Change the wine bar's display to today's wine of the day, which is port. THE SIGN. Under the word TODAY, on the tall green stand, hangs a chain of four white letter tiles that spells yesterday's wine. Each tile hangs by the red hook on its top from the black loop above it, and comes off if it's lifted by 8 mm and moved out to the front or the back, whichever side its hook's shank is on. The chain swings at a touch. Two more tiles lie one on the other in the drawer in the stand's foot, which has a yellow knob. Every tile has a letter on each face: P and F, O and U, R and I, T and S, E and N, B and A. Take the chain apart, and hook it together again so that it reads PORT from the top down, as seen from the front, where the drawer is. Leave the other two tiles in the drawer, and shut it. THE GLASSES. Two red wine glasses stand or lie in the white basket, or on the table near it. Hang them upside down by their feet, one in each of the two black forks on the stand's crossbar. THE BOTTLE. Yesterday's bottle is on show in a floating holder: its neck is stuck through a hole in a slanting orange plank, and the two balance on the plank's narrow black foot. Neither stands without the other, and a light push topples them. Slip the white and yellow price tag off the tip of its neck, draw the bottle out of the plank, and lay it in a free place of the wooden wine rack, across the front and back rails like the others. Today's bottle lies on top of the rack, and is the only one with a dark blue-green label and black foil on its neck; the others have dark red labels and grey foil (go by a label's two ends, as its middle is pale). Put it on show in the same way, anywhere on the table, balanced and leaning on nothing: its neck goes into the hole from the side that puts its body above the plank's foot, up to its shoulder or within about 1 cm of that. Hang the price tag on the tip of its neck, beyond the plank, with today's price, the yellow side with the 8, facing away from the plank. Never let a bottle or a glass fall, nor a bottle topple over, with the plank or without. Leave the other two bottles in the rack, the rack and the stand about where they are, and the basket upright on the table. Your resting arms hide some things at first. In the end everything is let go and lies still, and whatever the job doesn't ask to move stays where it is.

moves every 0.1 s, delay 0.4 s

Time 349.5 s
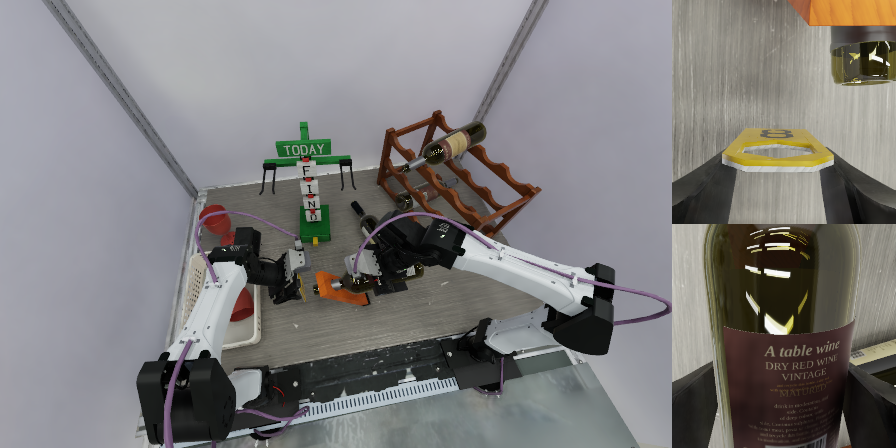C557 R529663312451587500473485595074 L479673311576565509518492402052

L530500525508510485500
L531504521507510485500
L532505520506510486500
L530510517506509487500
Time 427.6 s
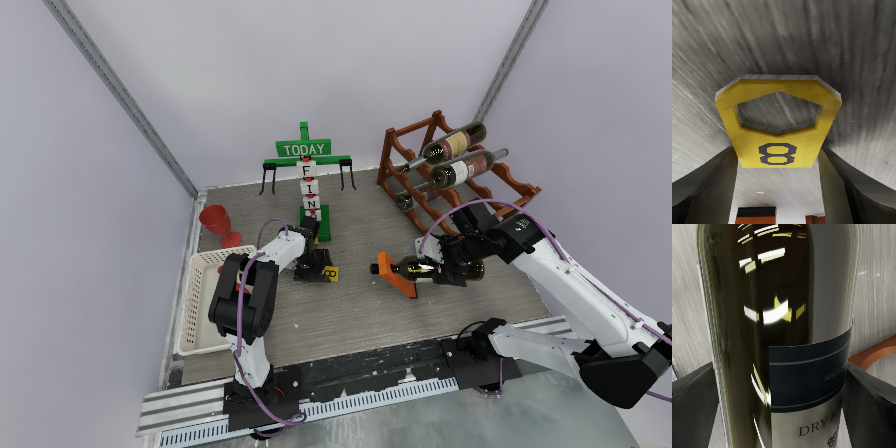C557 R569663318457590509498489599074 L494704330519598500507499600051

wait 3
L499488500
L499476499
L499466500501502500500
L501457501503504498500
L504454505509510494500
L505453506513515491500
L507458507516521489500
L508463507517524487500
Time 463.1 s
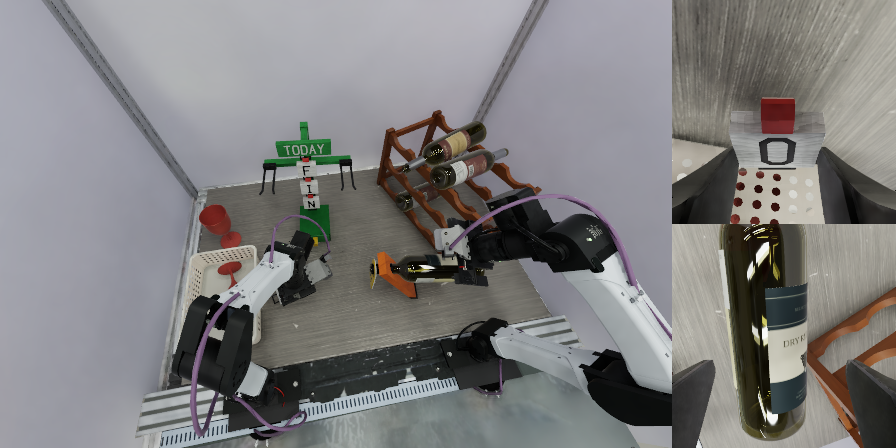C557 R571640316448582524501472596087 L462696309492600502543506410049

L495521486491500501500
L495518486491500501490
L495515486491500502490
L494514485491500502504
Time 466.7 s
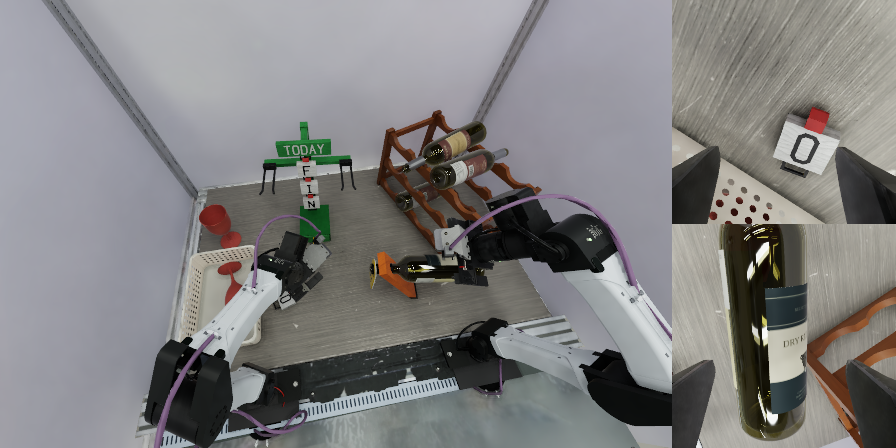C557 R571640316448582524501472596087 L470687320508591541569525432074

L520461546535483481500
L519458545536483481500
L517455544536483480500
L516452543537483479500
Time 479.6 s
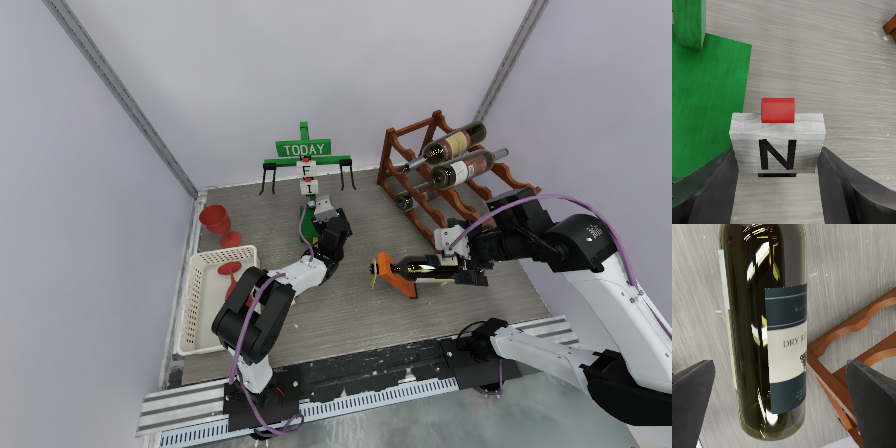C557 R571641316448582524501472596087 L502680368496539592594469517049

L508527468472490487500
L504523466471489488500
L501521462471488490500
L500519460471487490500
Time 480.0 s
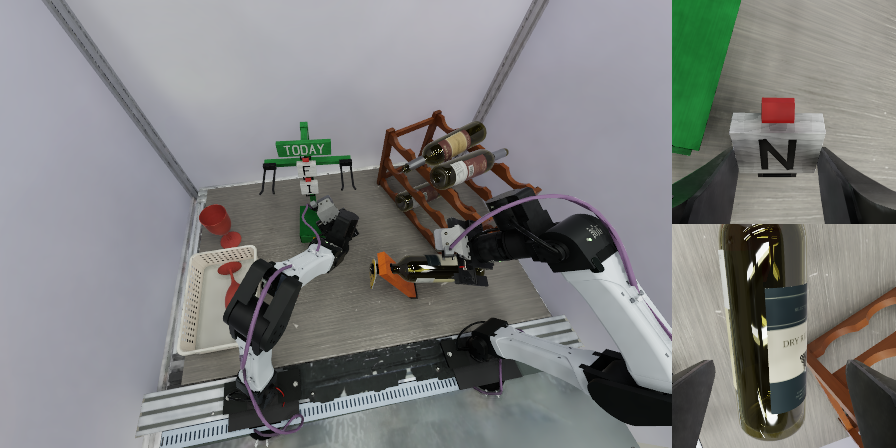C557 R571641316448582524501472596087 L507689365498559580586460531049

L498518457471485492500
L496517455471484492500
L496515454471483494500
L496513452471482494500
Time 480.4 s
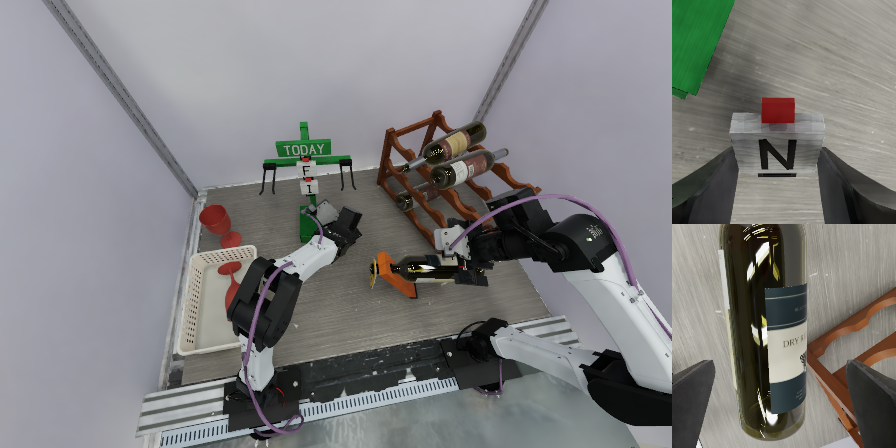C557 R571641316448582524501472596087 L510691359501576565578459547049

L497511451472481496500
L498509450472480497500
L498507448472480498500
L500506447472479499500
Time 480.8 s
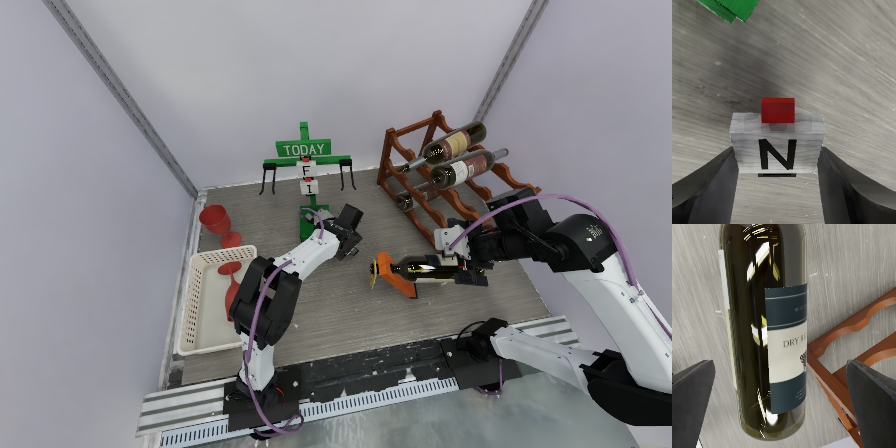C557 R571641316448582524501472596087 L511693349502589546567465566049

L498505448473480500500
L499504450475481501500
L498506457478485501500
L497508463482487502500
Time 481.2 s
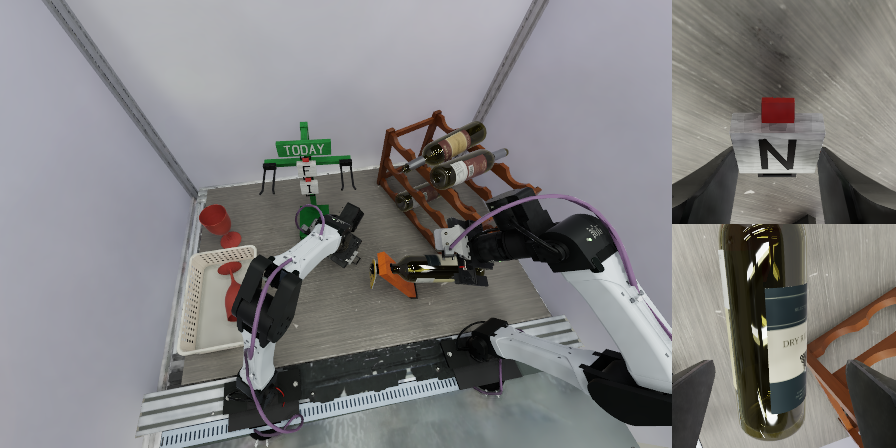C557 R571641316448582524501472596087 L512693340502596526551477583049

L497514472486491502500
L497518478490494503500
L495521480492497504500
L494522481493498505500
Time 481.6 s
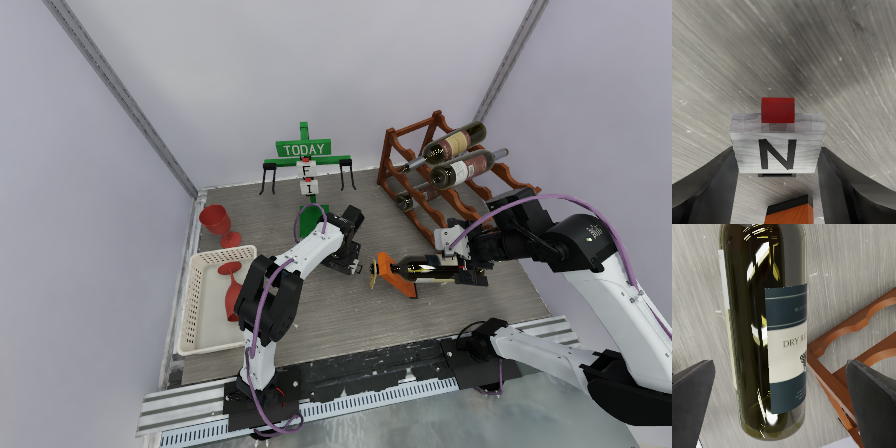C557 R571641316448582524501472596087 L513693332503599510538489592049

L493520481493499505500
L494519482494499504500
L494519483494499504500
L494521482494499504500
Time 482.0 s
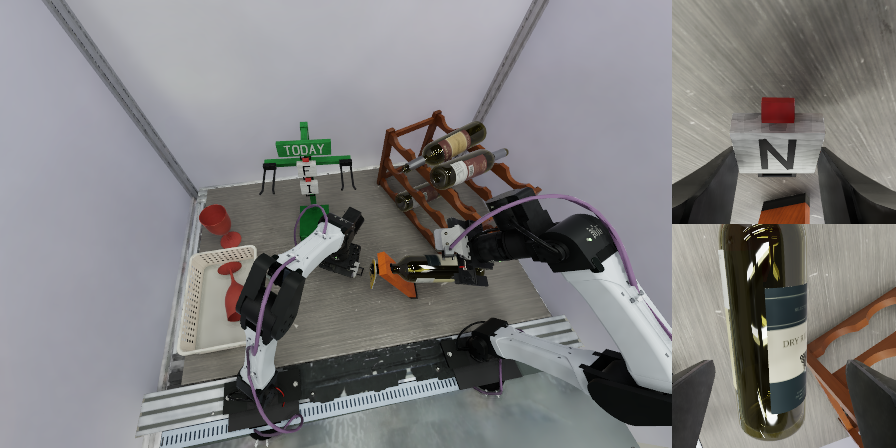C557 R571641316448582524501472596087 L513696331504600506534493594049

L494521483494499505500
L494519483494499505500
L493516482494499505500
L493514482495499505500
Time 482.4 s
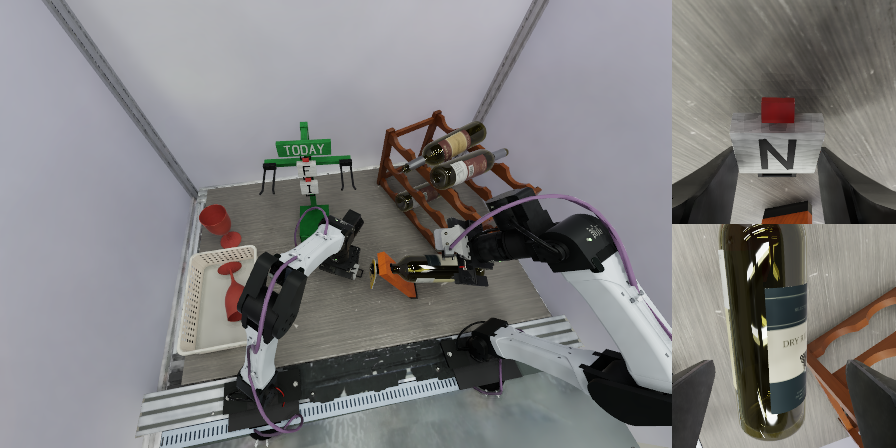C557 R571641316448582524501472596087 L514698330504600506534493594049

L492512482495499505500
L492511482494500505500
L493510482495500505500
L494508484495500504500
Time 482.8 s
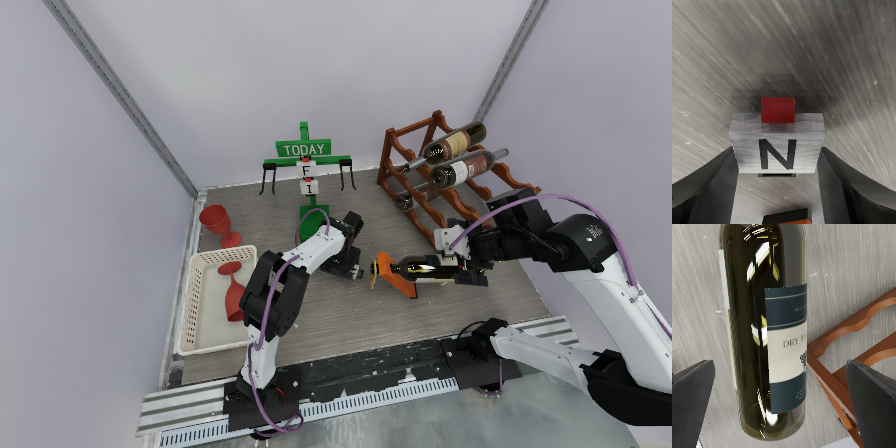C557 R571641316448582524501472596087 L514700331504600506534493594049

L495506487496500504500
L496502493498500503500
L496500497
L496500499
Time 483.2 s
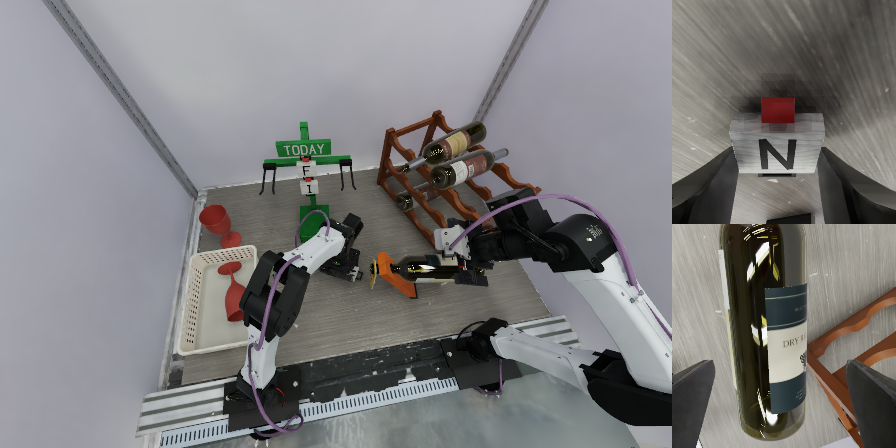C557 R571641316448582524501472596087 L513702328503600503534496594049

L497500499
hold
hold
hold
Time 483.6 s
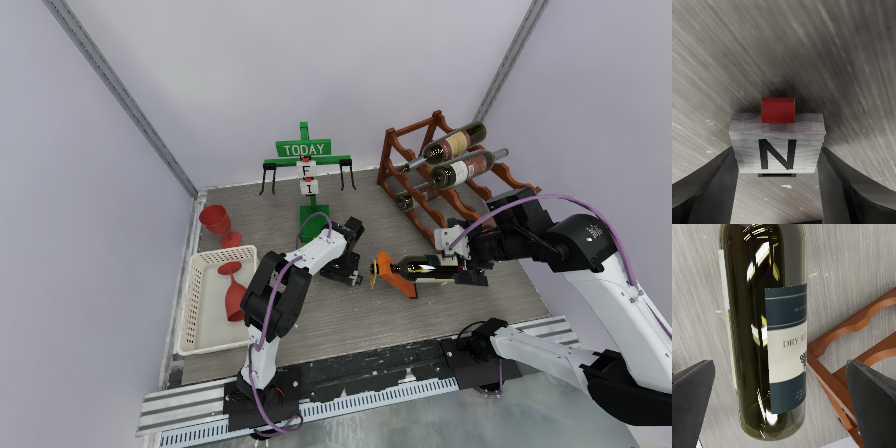C557 R571641316448582524501472596087 L513703326501600502534498594049

hold
L500500501500500499490
L500500501500500499517
L500500501500500499518
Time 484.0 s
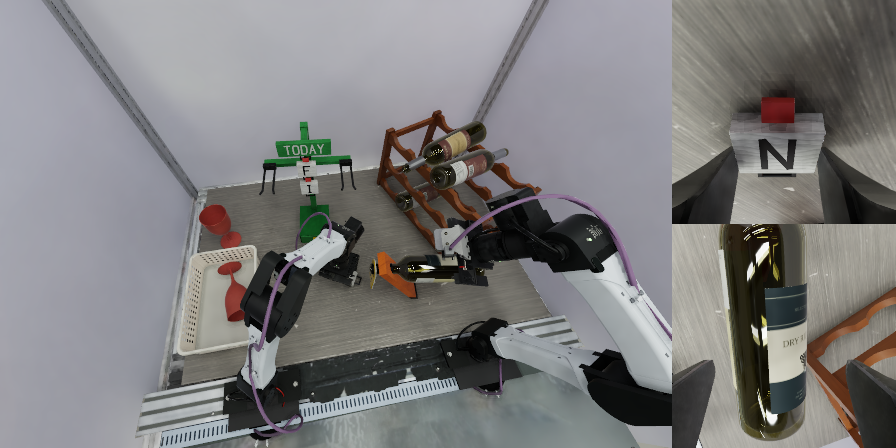C557 R571641316448582524501472596087 L512703326500600501534499594049

L501500500500500499516
hold
hold
hold
L502499501
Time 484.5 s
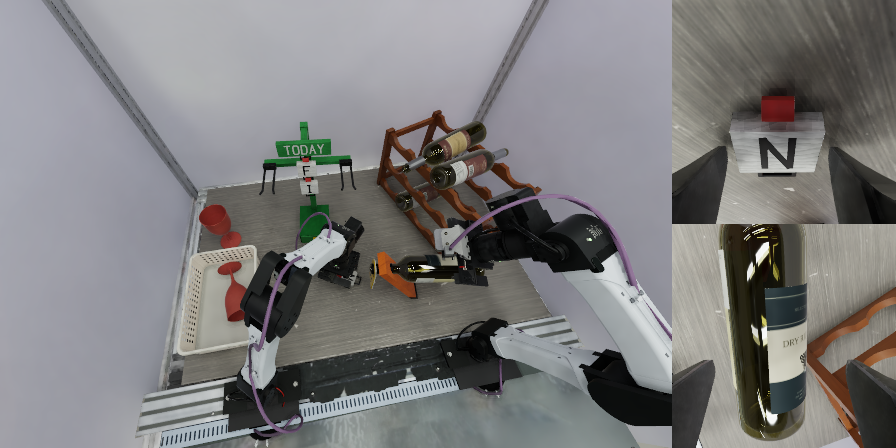C557 R571641316448582524501472596087 L512703326500600501534499594066

L502487501
L502475500
L500464502502501500500
L499454505505503500500
L494449510511506502508
L487449513516509504508
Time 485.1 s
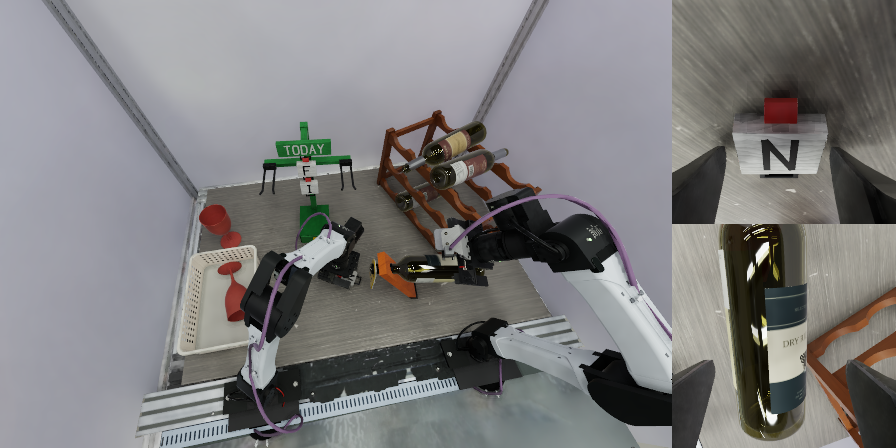C557 R571641316448582524501472596087 L512703325499600500534500594066

L481453516521513508506
L478459520523515510500
L476465521524516512500
L475471521525516513500
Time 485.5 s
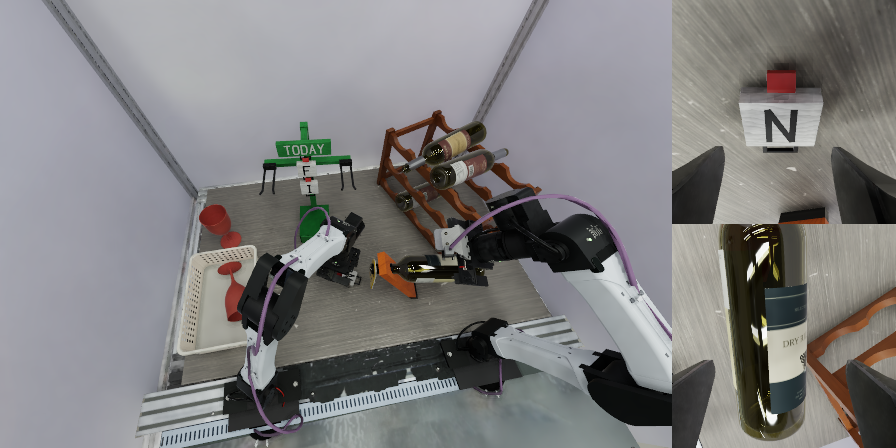C557 R571641316448582524501472596087 L511694326498600504536497593074

L476474523526516513500
L478472526527516513500
L481468529528516513500
L482466531529516513500
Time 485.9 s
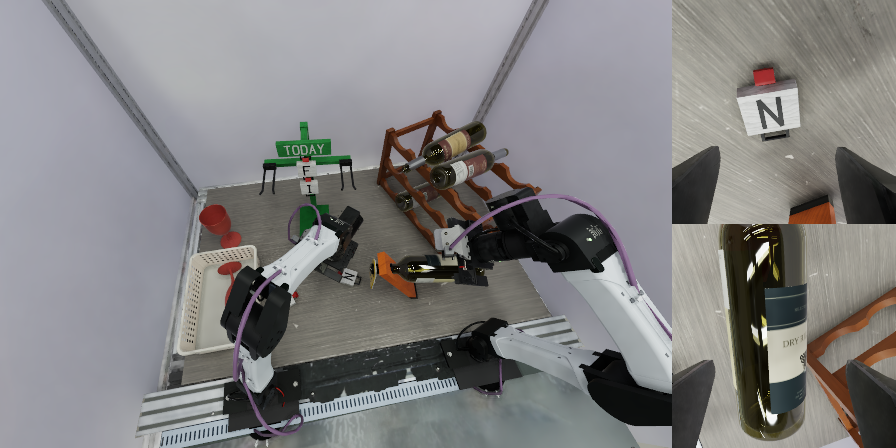C557 R571641316448582524501472596087 L504686329491597521549486586074

L483465531529516514500
L484464530529515514500
L485461531529515514500
L486459531530514514500
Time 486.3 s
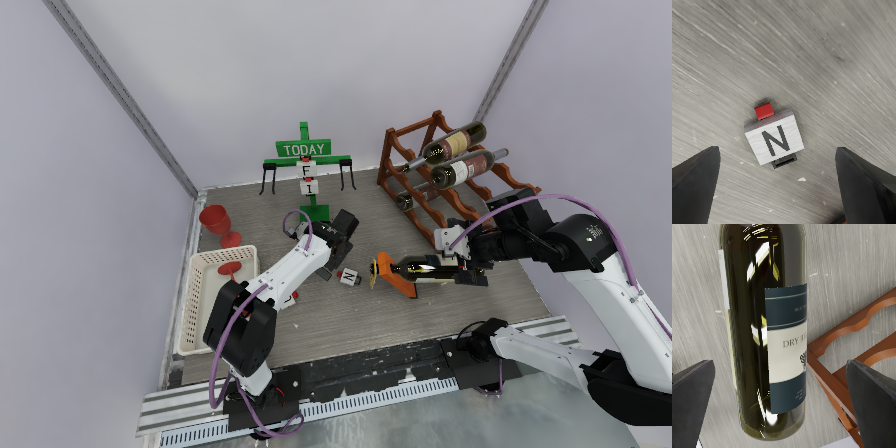C557 R571641316448582524501472596087 L498682333485590541563477574074

L487456531530514515500
L487454531531513515500
L488451531531512515500
L489449530531511515500
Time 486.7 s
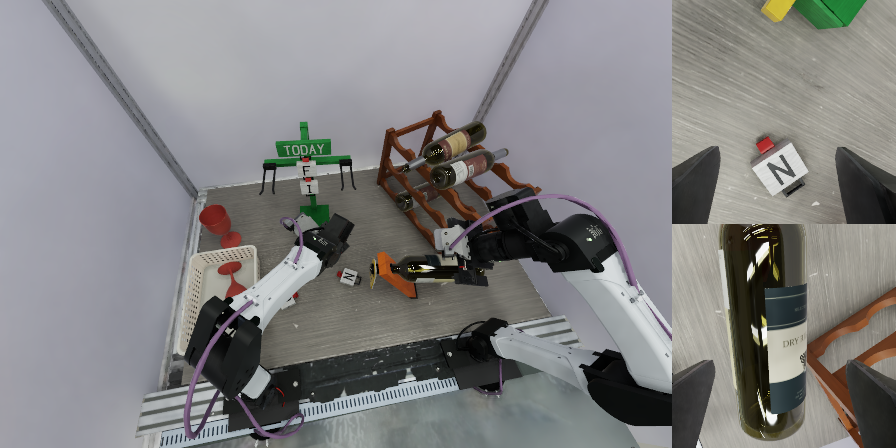C557 R571641316448582524501472596087 L493677337482579559577473558074

L490446528531510515500
L490444527531510515500
L491443525532509515500
L491441524532509515500
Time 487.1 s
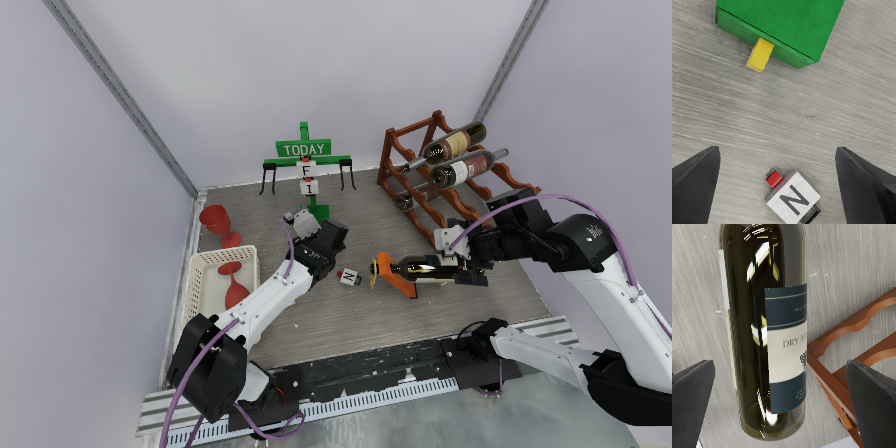C557 R571641316448582524501472596087 L489671341483563576588475541074

L491439524532508515500
L491437523532508514500
L490436524532507513500
L489437524531506512500
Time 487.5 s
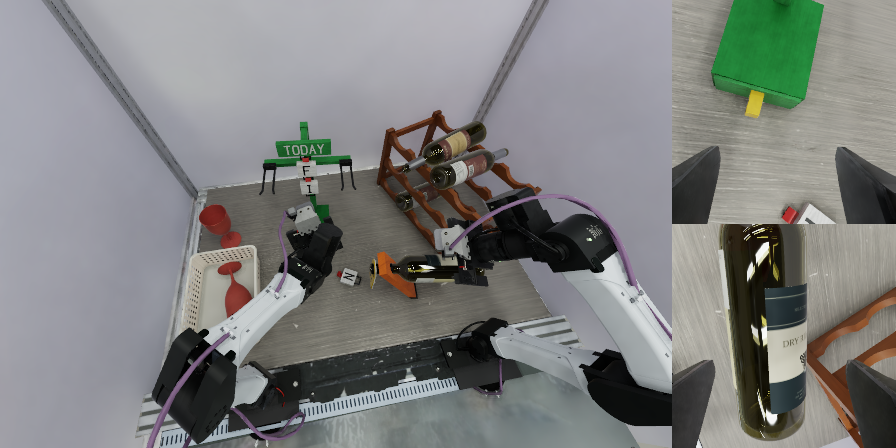C557 R571641316448582524501472596087 L487664345485544589596483524074

L492441527528506510500
L495445530526506508500
L497456535520504505500
L499469538515503503500
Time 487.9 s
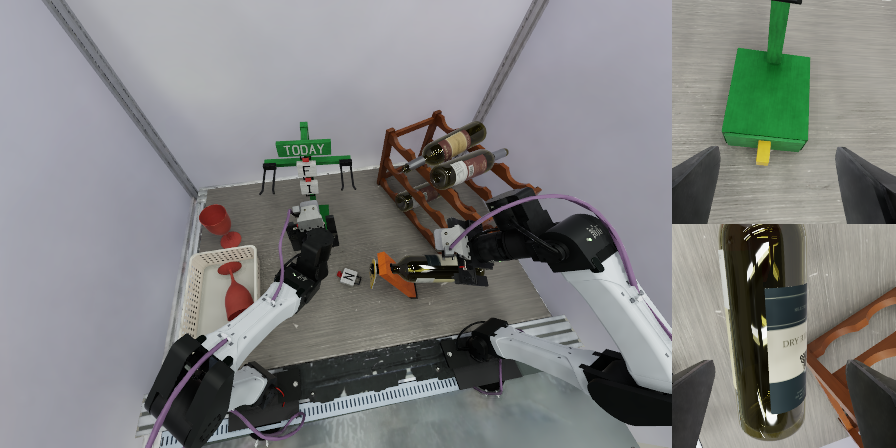C557 R571641316448582524501472596087 L484655350489524596599495513074

L501473532511502501500
L502466530512502498500
L502462526512502497500
L501463527512502496500
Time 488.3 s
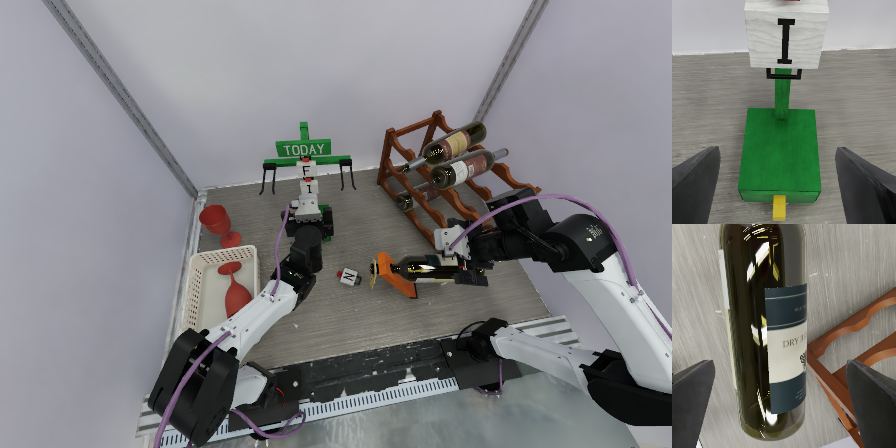C557 R571641316448582524501472596087 L482650358490511599600503509074

L500468525511501497500
L501471521510501497500
L501471519510501497500
L501469518510501497500
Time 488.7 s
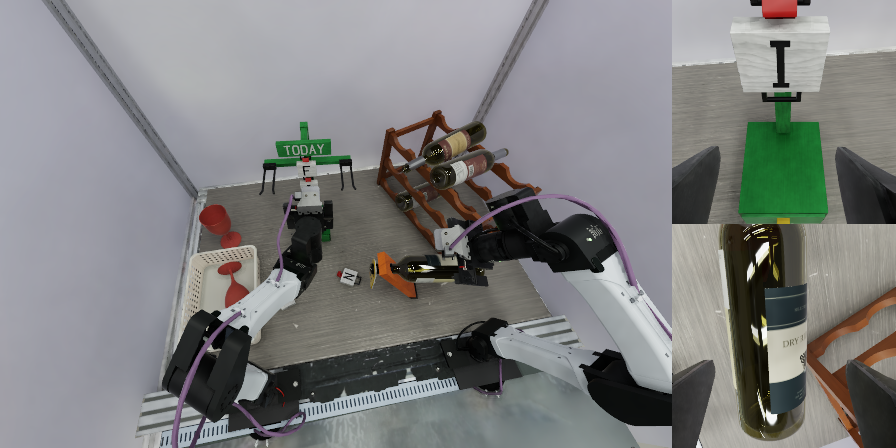C557 R571641316448582524501472596087 L482649364492509599600504508074

L500468519510501497500
L499469519510500497500
L500471517510500497500
L500473513509500497500
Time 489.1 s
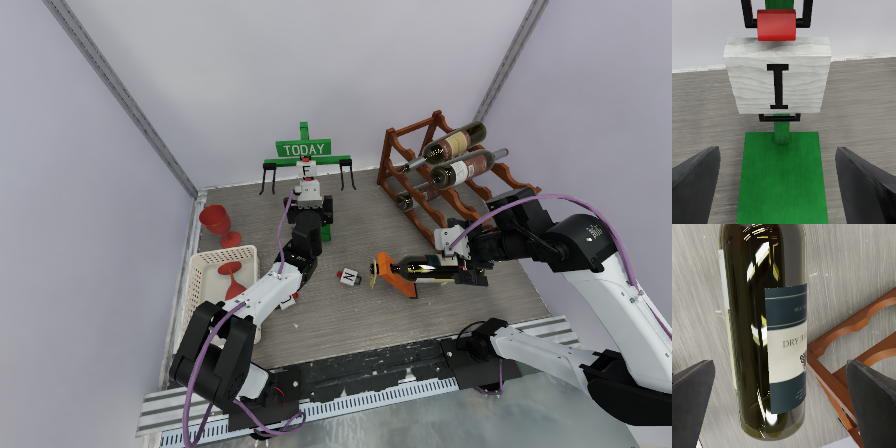C557 R571641316448582524501472596087 L482649367492510599600504508074

L500473511509501497500
L500471510510501497500
L500471510510500497500
L500471510510500497500
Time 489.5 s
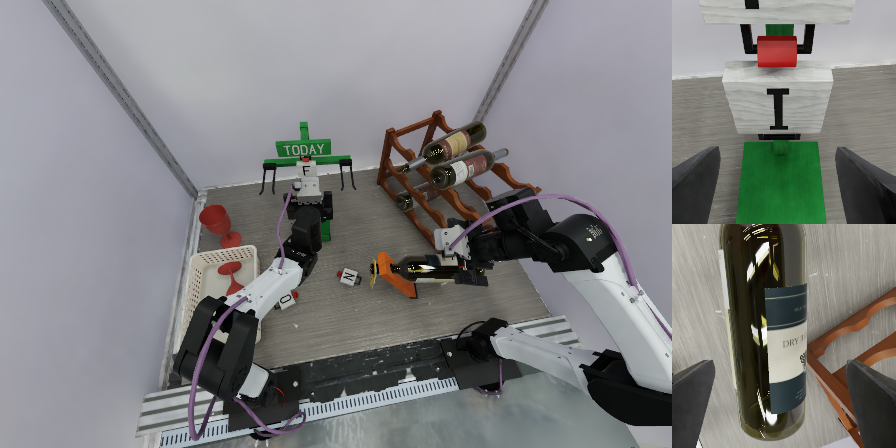C557 R571641316448582524501472596087 L482649370492509599600503508074

L500473509509500497500
L499481506507500498500
L499490503504500499500
L500498501
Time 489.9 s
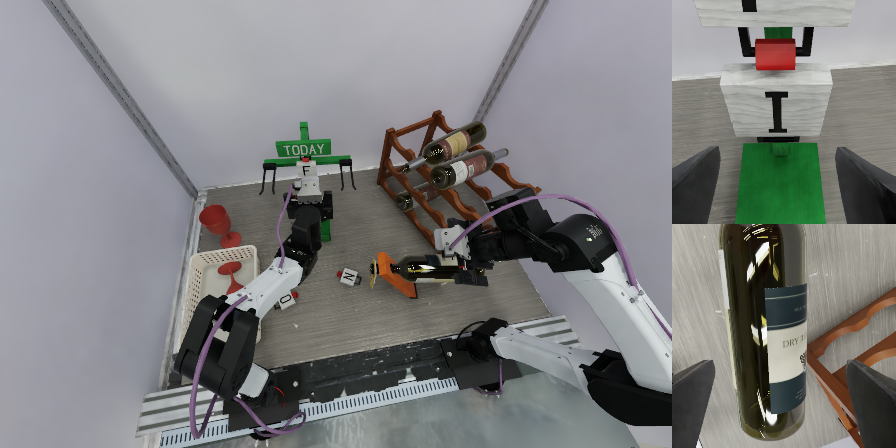C557 R571641316448582524501472596087 L482646371492507599600502508074

L501502500
L501504499
L501503499
L500503499
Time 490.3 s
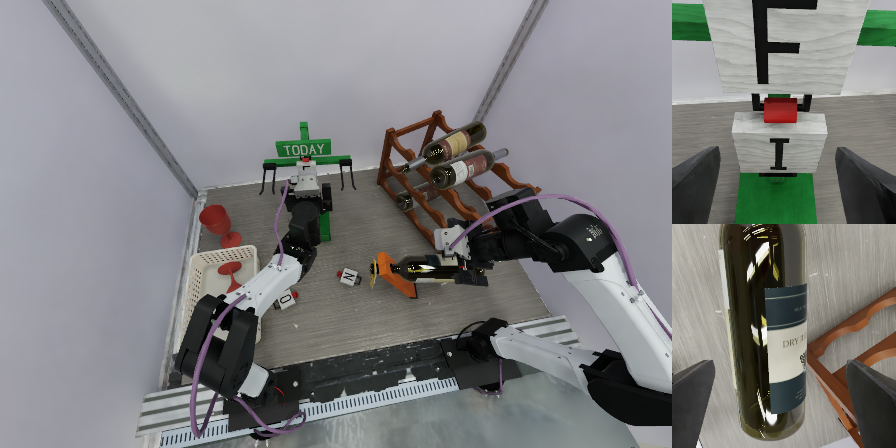C557 R571641316448582524501472596087 L482641373492500600600500508074

L500503499
L500503499
L501503499
L500503499
L500503499
L500503499
L500503499
L500503499
L500503499
L500503499
L500503499
L500503499
L500503499499500500468
L500503499499500500468
L500502499499500500476
L500502499499500500494
L500502499499500500494
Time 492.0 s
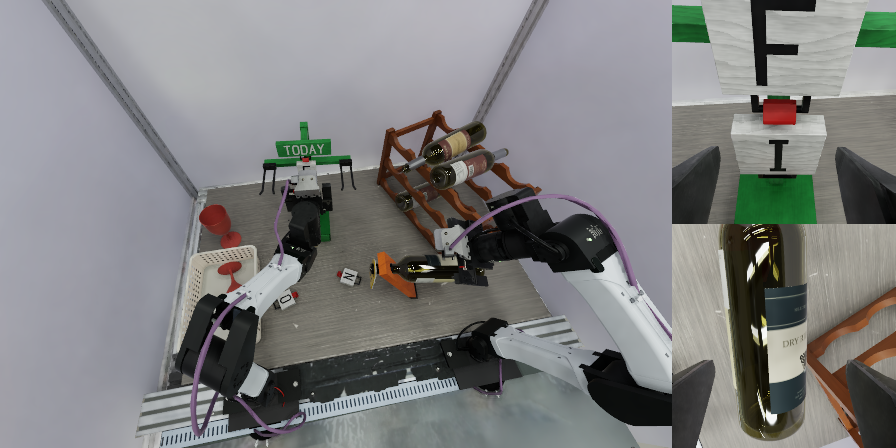C557 R571641316448582524501472596087 L482641373492500600600500508066

L500502499499500500494
L500502500499500501504
hold
hold
L500501501
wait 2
L500500502
hold
L500500502
L500500502
L500499503
L500499503
L500499503
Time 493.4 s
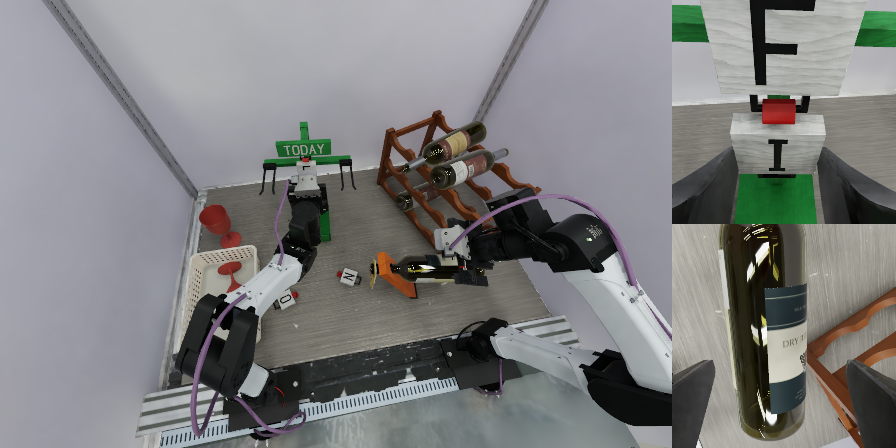C557 R571641316448582524501472596087 L482641373492500600600500508049

L500499503
L500498503
L500498503
L500498503
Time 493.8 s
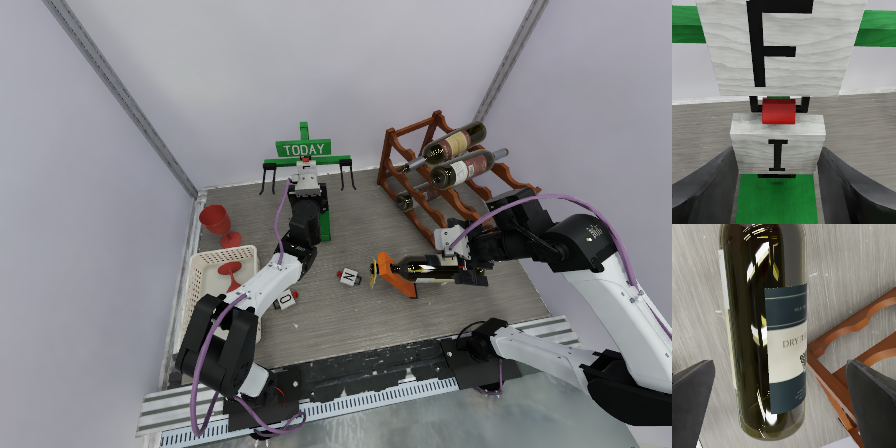C557 R571641316448582524501472596087 L482641373492501600600501508049

L500498503
L499498502
L499498502
L500497501
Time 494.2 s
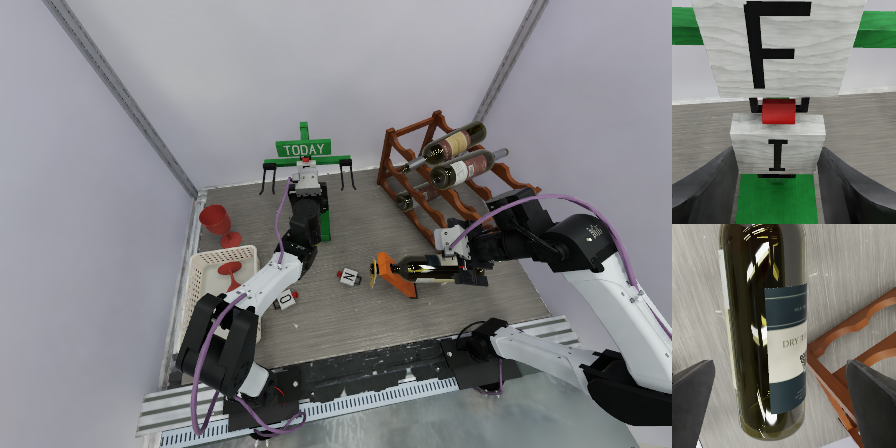C557 R571641316448582524501472596087 L482641373492502600600501508049

L501497501
L501497501
L500497502
L500497502
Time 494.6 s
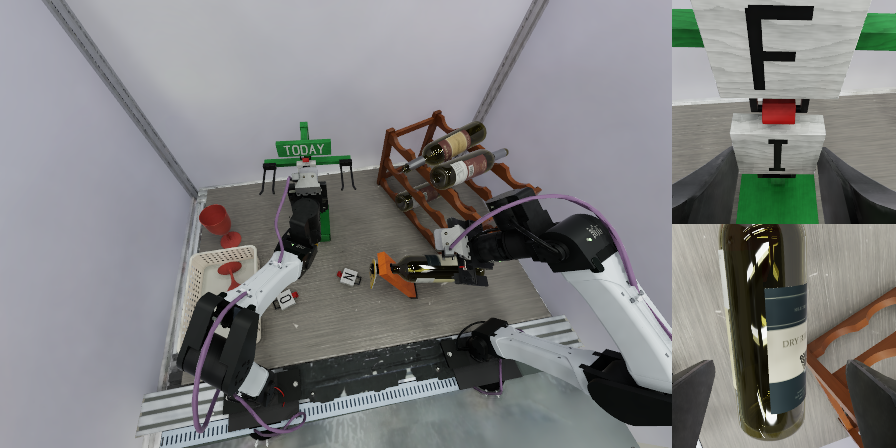C557 R571641316448582524501472596087 L482641374492501600600501508049

L500496502
L500496501
L500496501
L500496501502500499500
L500496501
L500496501
L500495501
